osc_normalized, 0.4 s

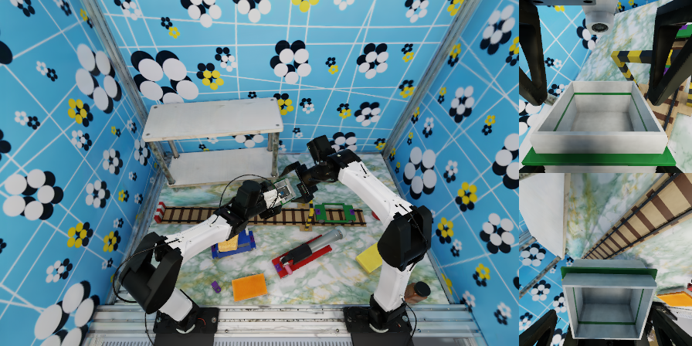R 375 -34 213, 12 65 -75, -74 -44 -51, 94. L 364 11 185, 66 -61 -44, -75 -44 -50, 75. Camera -115 62 894, 64 1 -77, 0 -100 -1

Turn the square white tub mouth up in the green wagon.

[0.000, -0.001, -0.001, -0.002, 0.001, -0.004, -0.98, 0.000, 0.000, 0.000, 0.000, 0.000, 0.000, -0.35]
